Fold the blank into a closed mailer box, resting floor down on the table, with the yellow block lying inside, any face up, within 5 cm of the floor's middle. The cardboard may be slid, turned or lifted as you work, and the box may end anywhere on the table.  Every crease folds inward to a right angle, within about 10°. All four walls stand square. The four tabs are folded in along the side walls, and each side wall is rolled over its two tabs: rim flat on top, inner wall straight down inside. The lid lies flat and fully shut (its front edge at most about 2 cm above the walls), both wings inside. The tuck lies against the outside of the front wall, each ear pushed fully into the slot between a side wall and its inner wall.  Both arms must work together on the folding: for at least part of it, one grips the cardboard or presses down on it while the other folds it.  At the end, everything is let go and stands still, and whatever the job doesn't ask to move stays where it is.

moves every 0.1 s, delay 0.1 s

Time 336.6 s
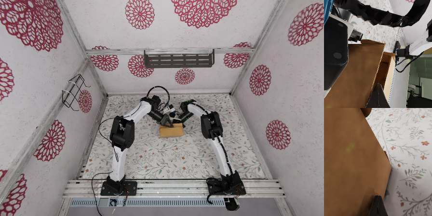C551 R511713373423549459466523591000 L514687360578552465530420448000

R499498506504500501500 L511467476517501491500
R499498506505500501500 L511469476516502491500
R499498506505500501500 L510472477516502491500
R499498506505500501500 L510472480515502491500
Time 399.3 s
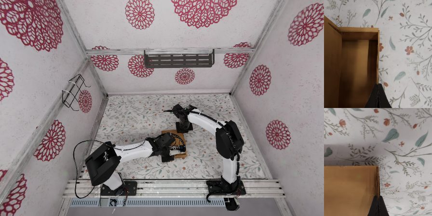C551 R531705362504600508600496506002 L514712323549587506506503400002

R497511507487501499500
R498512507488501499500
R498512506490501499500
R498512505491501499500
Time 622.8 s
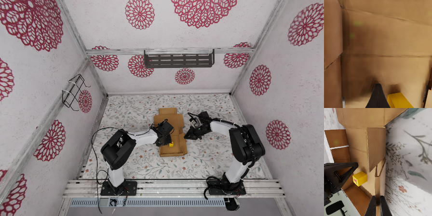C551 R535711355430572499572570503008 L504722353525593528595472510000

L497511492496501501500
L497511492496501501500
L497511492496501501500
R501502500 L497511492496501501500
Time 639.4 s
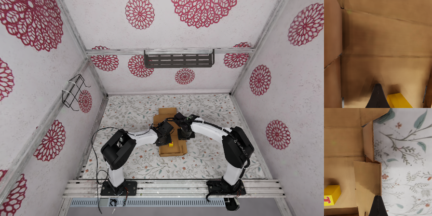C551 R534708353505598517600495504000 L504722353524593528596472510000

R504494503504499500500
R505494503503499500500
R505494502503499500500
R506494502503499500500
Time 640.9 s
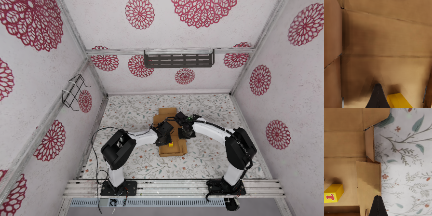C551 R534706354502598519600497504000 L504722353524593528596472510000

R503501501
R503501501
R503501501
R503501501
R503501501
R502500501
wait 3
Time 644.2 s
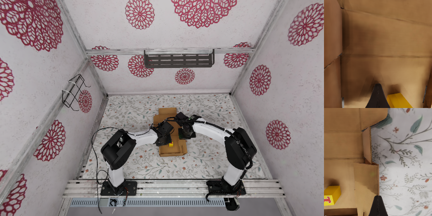C551 R535708354503598520600496504000 L504722353524593528596472510000

R498508499 L502500502
R499509499 L502500502
R501509498 L502500502
R502510498 L502500502
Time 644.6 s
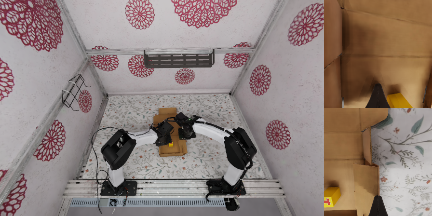C551 R535708354503598521600496504000 L504722353524593528596472510000

R503509498 L502500502
R503508499 L502500502
R503508499 L502500502
R503507499 L502500502
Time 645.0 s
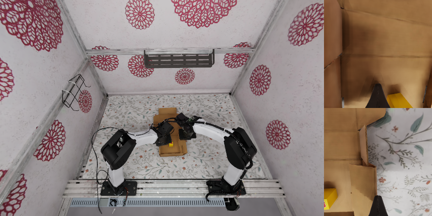C551 R536710354503598520600496504000 L504722353524593528596472510000

R503507499 L502500502
R502506499 L502500502
R502506499 L502500502
R502506499 L502500502
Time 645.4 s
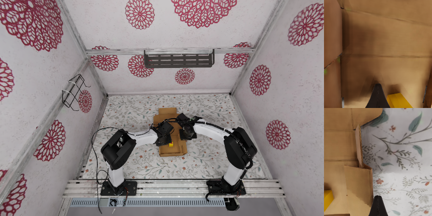C551 R537711354504598520600495503000 L504722353524593528596472510000

R502506498 L502500502
R502506498 L502500502
R501505498 L502500502
R501504499 L502500502
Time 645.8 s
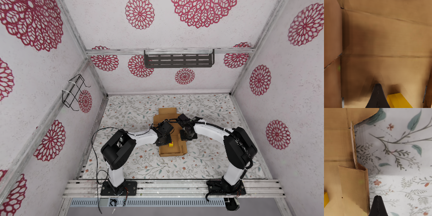C551 R538712354504598519600495504000 L504722353524593528596472510000

R501504500500499505500 L502500502
R501504499500499507500 L502500502
R501505499500499509500 L502500502
R498504498500499511500 L502500502
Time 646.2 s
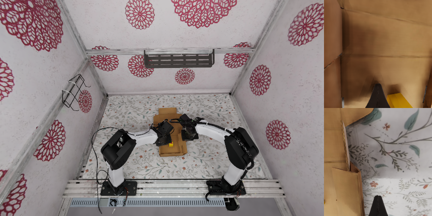C551 R540713354503598520600497503000 L504722353524593528596472510000

R496504499500499513500 L502500502
R495504499500498513500 L502500502
R493503500500498511500 L502500502
R491502499500498508500 L502500502
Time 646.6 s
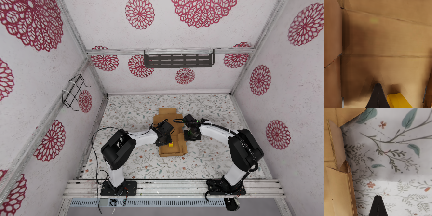C551 R542714354495598519600505502000 L504722353524593528596472510000

R491501499500498506500 L502500502
R493501498500498504500 L502500502
R494501498500498504500 L502500502
R495502497500499503500 L502500502
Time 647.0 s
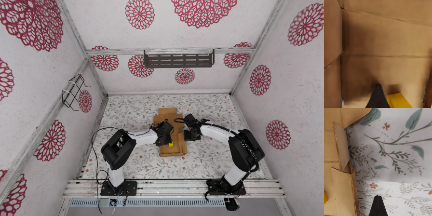C551 R541714354491598520600508503000 L504722353524593528596472510000

R495502497500499503500 L502500502
R496502497499499503500 L502500502
R495501497499499503500 L502500502
R495501497500499503500 L502500502
R496501498500499503500 L502500502
R496501498500499503500 L502500502
R495501497499499503500 L502500502
R495501497499499503500 L502500502
R495497497500499501514 L502500501
R495492497500499499507 L502500502
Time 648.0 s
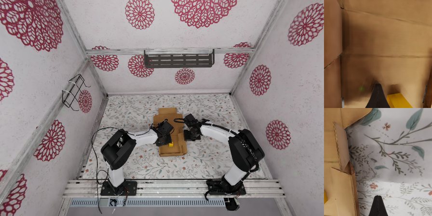C551 R541714355491598520600508503001 L504722353524593528596472510000

R495487497500499497500 L502500502
R495483499500500496500 L502500502
R494482499500500495500 L502500502
R496484497500500494500 L502500502
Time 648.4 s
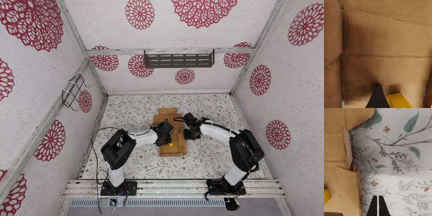C551 R541711355494598520600506504004 L504722353524593528596472510000

R495491495499500494500 L502500502
R494497494499501494500 L502500502
R492501494498501495500 L502500502
R491504496498501495500 L502500502
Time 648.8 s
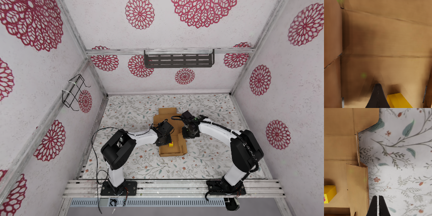C551 R539706355498598522600501505004 L504722353524593528596472510000

R490505497498501495500 L502500502
R490506496498501495500 L502500502
R492507496498502496500 L502500502
R494508497498502497500 L502500502
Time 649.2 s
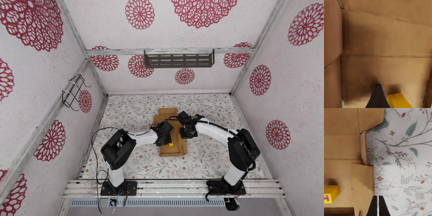C551 R536706355501598522600497505004 L504722353524593528596472510000

R495509498498502498500 L502500502
R495509498 L502500502
R495507498 L502500502
R495506498 L502500502
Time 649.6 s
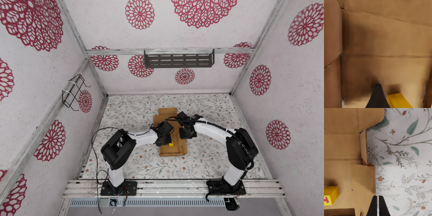C551 R536707355503598521600496504004 L504722353524593528596472510000

R495506498 L502500502
R495506498 L502500502
R495506498 L502500502
R496505498 L502500502
R498503500 L502500502
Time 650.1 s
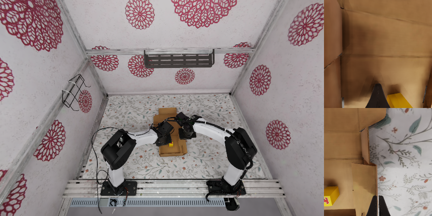C551 R535708354504598520600495504004 L504722353524593528596472510000

L502500502
L502500502
L502500502
L502500502
L502500501
L502500502
L502500502
L502500502
L502500502
L502500502
L502500502
L502500502
R499501500 L502500502
R499502500 L501500502
R499503500 L501500502
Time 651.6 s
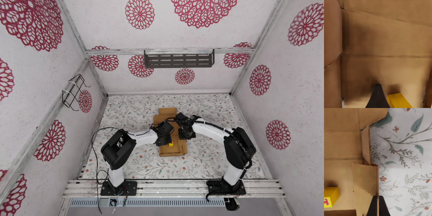C551 R535708354504598520600495504004 L504722353524593528596472510000

R500504500 L501500502
R500505499 L502500502
R501506499 L502500502
R502506498 L501500502
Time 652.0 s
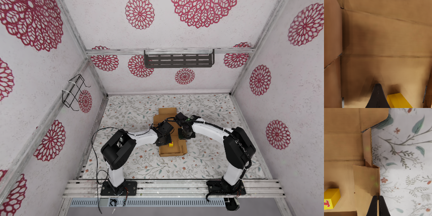C551 R534709355503598521600496503004 L504722353524593528596472510000

R503507497 L501500502
R503507496 L501500502
R504508496 L501500502
R505509495 L501500502
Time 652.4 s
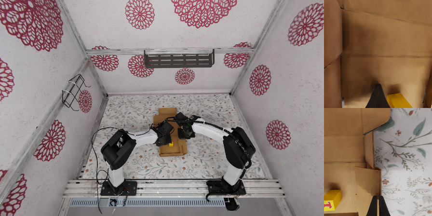C551 R534709355503598522600497503004 L504722353524593528596472510000

R507509495 L502500502
R507509494 L501500502
R507509494 L501500502
R505508494 L501500502
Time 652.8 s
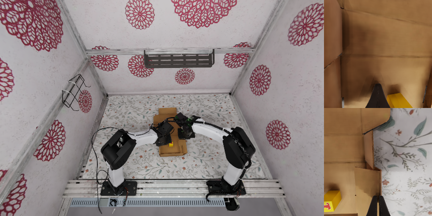C551 R534710355503598521600497503004 L504722353524593528596472510000

R505507495 L501500502
R505506495 L501500502
R505506495 L502500502
R505506495 L502500502
R505506495
R505507495
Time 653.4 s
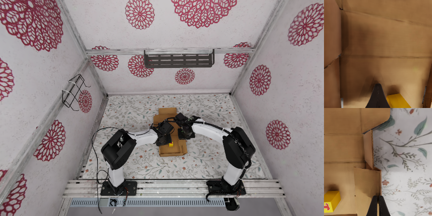C551 R534710355503598522600496503004 L505722353524593529596472510000

R504506495
R503504495
R501503495
R501503495
